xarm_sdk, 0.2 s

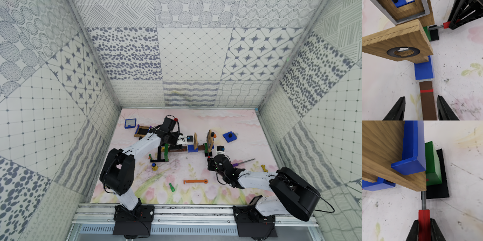R 280 -111 43, 69 31 -65, 4 -92 -39, 13. L 343 55 130, 21 -60 -77, -96 4 -28, 42. Camera -95 65 906, 62 1 -78, 1 -100 0
right.set_servo_cartesian([280.0, -110.7, 43.0, -148.9, -40.6, -18.9])
right.set_gripper_position(127)
left.set_servo_cartesian([342.9, 54.6, 130.2, -159.9, -34.8, -103.9])
left.set_gripper_position(412)

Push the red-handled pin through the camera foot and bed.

right.set_servo_cartesian([281.2, -110.1, 42.1, -149.1, -40.1, -17.4])
right.set_gripper_position(0)
left.set_servo_cartesian([343.0, 54.7, 130.0, -159.9, -34.8, -103.9])
left.set_gripper_position(408)
